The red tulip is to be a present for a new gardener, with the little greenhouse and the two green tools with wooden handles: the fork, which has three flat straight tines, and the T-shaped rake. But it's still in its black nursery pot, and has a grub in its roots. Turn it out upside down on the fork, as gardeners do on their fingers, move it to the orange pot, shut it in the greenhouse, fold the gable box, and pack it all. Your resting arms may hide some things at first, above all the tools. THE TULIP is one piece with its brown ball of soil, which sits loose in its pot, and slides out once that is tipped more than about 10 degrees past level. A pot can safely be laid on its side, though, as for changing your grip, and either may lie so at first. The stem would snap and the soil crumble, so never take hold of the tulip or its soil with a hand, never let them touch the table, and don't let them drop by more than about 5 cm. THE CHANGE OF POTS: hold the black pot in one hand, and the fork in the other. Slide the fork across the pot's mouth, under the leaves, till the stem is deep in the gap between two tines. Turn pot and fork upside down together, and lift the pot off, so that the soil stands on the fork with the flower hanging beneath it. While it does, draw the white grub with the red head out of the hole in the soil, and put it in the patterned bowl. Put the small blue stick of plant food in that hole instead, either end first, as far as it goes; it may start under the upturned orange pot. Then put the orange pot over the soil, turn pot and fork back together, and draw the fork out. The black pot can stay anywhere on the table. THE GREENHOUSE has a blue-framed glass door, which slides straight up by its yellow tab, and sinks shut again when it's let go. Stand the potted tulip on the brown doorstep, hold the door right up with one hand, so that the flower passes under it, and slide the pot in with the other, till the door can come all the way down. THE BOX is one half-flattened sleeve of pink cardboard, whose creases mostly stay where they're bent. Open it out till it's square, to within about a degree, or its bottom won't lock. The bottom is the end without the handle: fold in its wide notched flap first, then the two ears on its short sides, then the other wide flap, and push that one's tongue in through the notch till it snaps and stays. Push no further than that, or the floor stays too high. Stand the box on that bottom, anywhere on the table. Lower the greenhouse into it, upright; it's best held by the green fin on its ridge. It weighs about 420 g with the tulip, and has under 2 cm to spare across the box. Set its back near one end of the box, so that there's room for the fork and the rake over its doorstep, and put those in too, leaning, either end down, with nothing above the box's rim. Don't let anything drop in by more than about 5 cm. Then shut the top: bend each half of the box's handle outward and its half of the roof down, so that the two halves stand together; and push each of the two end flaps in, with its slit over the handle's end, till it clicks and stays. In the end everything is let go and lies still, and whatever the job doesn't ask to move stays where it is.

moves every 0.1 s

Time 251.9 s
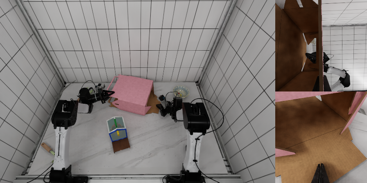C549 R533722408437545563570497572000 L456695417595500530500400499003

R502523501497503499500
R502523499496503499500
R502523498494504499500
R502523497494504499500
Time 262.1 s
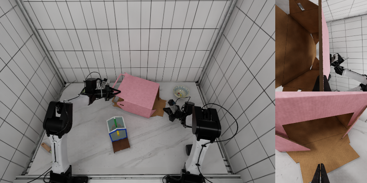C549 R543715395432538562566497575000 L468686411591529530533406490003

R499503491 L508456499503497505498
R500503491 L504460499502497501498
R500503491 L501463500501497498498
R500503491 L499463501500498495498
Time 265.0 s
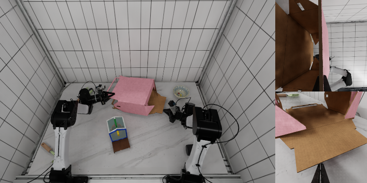C549 R543715392431539561566499575000 L456695414596500527501400498003

L497498505
L500498504
L501497503
L501497503
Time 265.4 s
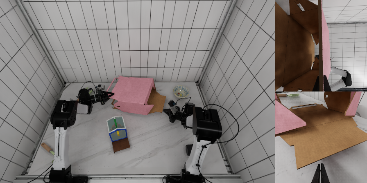C549 R543715392431539561566499575000 L455696415596501528501400499003

L501497503
L501497503
L501497503
L501497503
L501497503
L501496502
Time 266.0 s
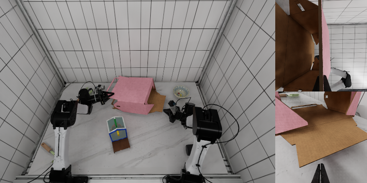C549 R543715392431539561566499575000 L455696415596501529500400500003

L501496501
L502496501
L502496501
R502500501503501497500 L503497501
R505500501504502495500 L504498501
R500498501506501493500 L505499501
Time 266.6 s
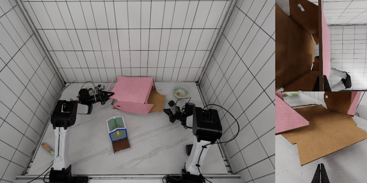C549 R544715392432540562566497575000 L455696416596500529500400500003

R494498502507500493500 L505500502502499499498
R490499509506500494500 L505501501
R487500515504500496500 L505501501
R488494515503501497500 L505501499
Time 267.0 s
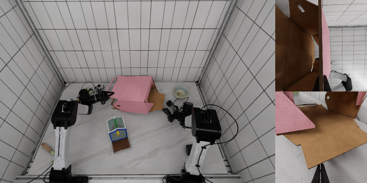C549 R541713393433540562565491576000 L455696417595499532499400500003

R491487515502502498500 L506500498
R492484511500503498500 L506500497
R491479508 L506500496502503500498
R489475508499502499500 L506501494502503501498
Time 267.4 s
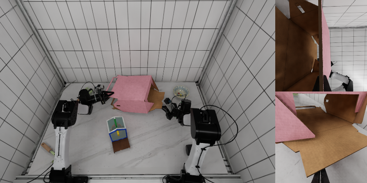C549 R538709396434541564565488575000 L455696418594499533499400500003

R488475507 L506501493501503501498
R491485506497502499500 L506501492501503501498
R491489505497502499500 L505499490501503501498
R492491505497502499500 L505498489501503501498
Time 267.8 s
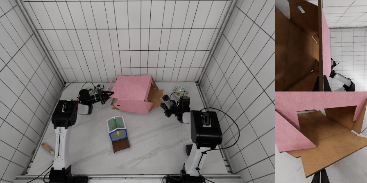C549 R536704397435542564566488575000 L455697418594499533499400500003

R490489505 L505496488501503501498
R491488506 L505496487501504501498
R491488505 L506496486501504501498
R490489504499500500500 L507496485501505501498
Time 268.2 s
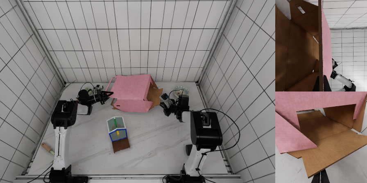C549 R535702397437544564566488574000 L453697418594499535499400499003

R491491504 L507496485501505501498
R492491504 L507496485501506501498
R494494502 L508499486500506501498
R496497499 L508501487500507501498
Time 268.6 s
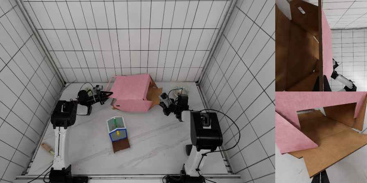C549 R534701397437545563566489574000 L453697418594499535499400499003

R497498498500499502500 L507503488500507502498
R497498498 L507503488500507502498
R496499498 L508503488500507502498
R496499498 L507503488500507501498
R496499498 L507503488500506501498
R496499498 L507503488500506502498
R496499498 L507503488500507502498
R497499498 L507503488500507502498
R497498499 L507503488500507502498
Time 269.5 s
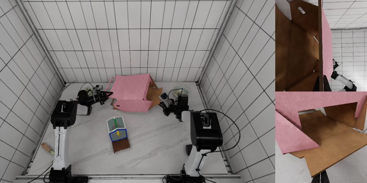C549 R534701397436545563566490574000 L453697418594499535499400499003

R498498500 L507503488500507501498
R498498500 L507503488500507501498
R498498500 L508503488500507502498
R498498501 L507503488500506502498
R498498501 L507503488500506501498
R498498501 L507503488500507501498
R498498501 L507503488500507502498
R498498501 L508503488500507502498
R498498501 L507503488500507501498
R499498501 L508503488500507501498
L508502488500507501498
L508503488500507501498
R503502495500499500500 L507502490499505501498
R506506490499499500500 L507502492499504501498
R514506484 L507502491499504501498
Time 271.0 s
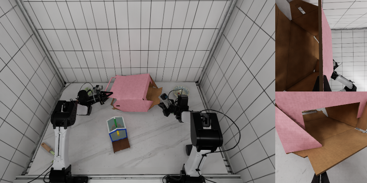C549 R533702395434544561565491576000 L452697418593499536499400499003

R521506482 L507502491499505501498
R531500490499502499500 L507502491499505501498
R536497497498502499500 L507502491499505501498
R537505503493503499500 L509501489499504501498
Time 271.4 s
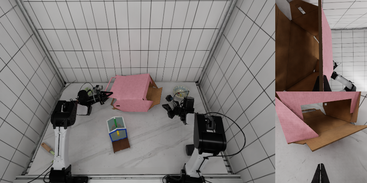C549 R541701392436544563567492574000 L452697418593499536499400499003

R537513506489503499500 L511499487498504501498
R531520511488504497500 L512499486498503501498
R526530513485505496500 L513500485498503501498
R512534513485504495500 L516498483499504502498
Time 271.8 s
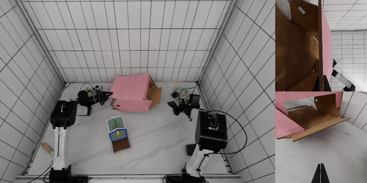C549 R550701397439548563570496571000 L453697417592499538499400500003

R505533515486504494500 L518498481500505502498
R502528513489504494500 L519498479500506503498
R502525510490504495500 L519498478499506503498
R506521505492504496500 L518499477499507503498
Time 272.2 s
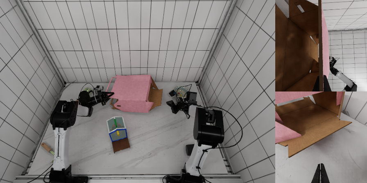C549 R549705401441553561570497571000 L455695415592499539500400497003

R508518503493504496500 L518501477497507502498
R508516501493503497500 L517502478496507502498
R507516501494503498500 L518503478495507502498
R507515501494503498500 L518503479495507502498
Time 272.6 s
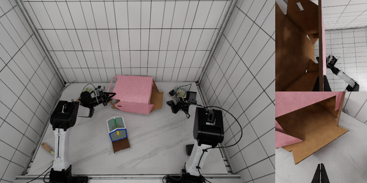C549 R549705401442554560571497571000 L459694413592499539501400495003

R506516501494503498500 L517503480495507502498
R506516501494503498500 L514504483494507502498
R506516501494503498500 L510505485494506502498
R507514500495502498500 L506505488494505502498
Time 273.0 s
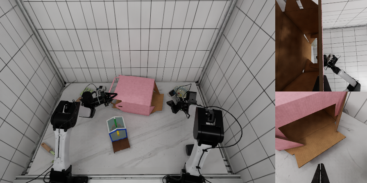C549 R549706402442555560571498570000 L461694412592499539502400494003

R507512499495502498500 L504505491495505501498
R507508498496502499500 L502505493495504501498
R507505498498502499500 L501505495496504501498
R507504499498502499500 L501505495496504501498
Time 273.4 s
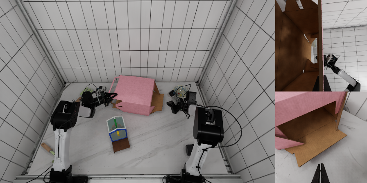C549 R549707401442556560571499570000 L461694412592500539502400494003

R507504499498502499500 L502505494496504501498
R506504499498502499500 L503504494496504501498
R506504499498502499500 L503504493496504501498
R506504499498502499500 L502504494496504501498
R506504499498502499500 L502504493496504501498
R506504499498502499500 L503504493496504501498
R505504499 L503504493496504501498
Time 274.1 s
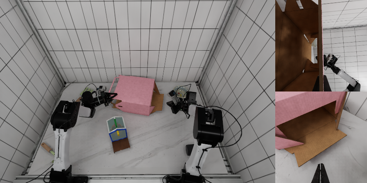C549 R550707401443556560572499570000 L461694412592500539502400494003

R504503499 L503504493496504501498
R503503499 L502504494496504501498
R502502500 L503505493496504501498
R502501500 L503504493496504501498
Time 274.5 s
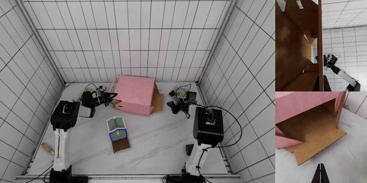C549 R550707401443557559572499569000 L461694412592500539502400494003

L503504493496504501498
L502505493496504501498
L502505493496504501498
R499502503500499500500 L502505494496504500498
R497503507 L502506494496503500498
R495502514501497501500 L502507493496504500498
R494501520501496501500 L502508492496504500498
R494501524502496501500 L502509490495505499498
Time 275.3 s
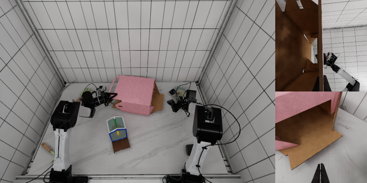C549 R551707406444557560572499569000 L461694412592500539502400494003

R492500524502495501500 L503511489494505499498
R489500524502494501500 L503512488493506499498
R488501524502494502500 L503513487493506500498
R487501523503493502500 L503513487492506500498
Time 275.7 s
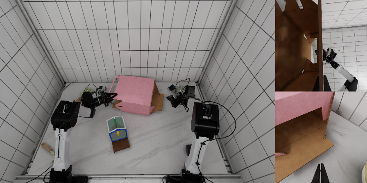C549 R551707415443555561571496570000 L461694412592499538501400494003

R487502522502493502500 L504514486492507499498
R488502514501494502500 L503514486492507499498
R487501512501494502500 L503514486491507499498
R487501510501494502500 L504514486491507500498
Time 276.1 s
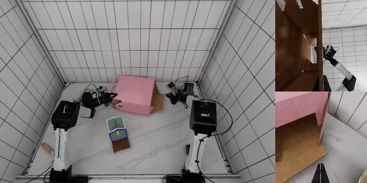C549 R551706421442554560570496571000 L461694412592498538500400494003

R488502512502494502500 L504514486491507500498
R488503510502494502500 L504514486491507500498
R489503507501494502500 L504514486491507500498
R489503504501495501500 L504514486491507500498
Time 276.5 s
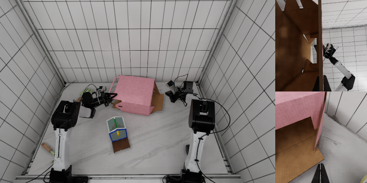C549 R550706424441553560569495572000 L461694412592498538500400495003

R489502502501495501500 L504514486491507500498
R489503499501495501500 L503513486492507500498
R490503499501495501500 L503512488493506501498
R490503499501496501500 L503511490495505501498
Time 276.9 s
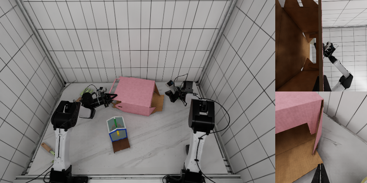C549 R550706425441553560569495572000 L461695411593498536499400498003

R491502500501496501500 L502511492496504501498
R491502500501496501500 L502511493496504502498
R491502500501496501500 L502510493496504502498
R491503500500496501500 L502510493496503502498
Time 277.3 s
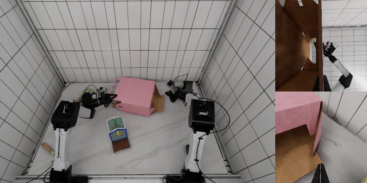C549 R550706425441553560569495573000 L461695410593498536499400499003

R491502500501496501500 L501508496497502502498
R493501499501497501500 L501506498499502501498
R495500499 L501503500499501501498
R496500499501499501500 L501502501500501501498
R496499499 L501502501
R496500499 L501502501
R496500499 L501502501
R496500499 L501502501
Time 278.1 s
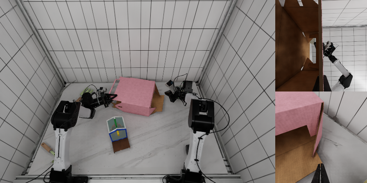C549 R549706425440553560568495573000 L461695410593499536499400499003

R496500499 L501502501
R496500499
R496500499
R497500498
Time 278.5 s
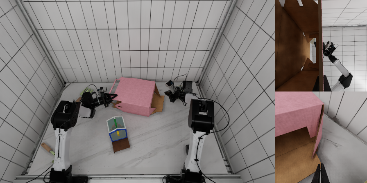C549 R549706425440553560568494573000 L461695411594499535499400500003

R497500499
R498500499
R498500499
R498500498
R498500498
R498500499
R498499499
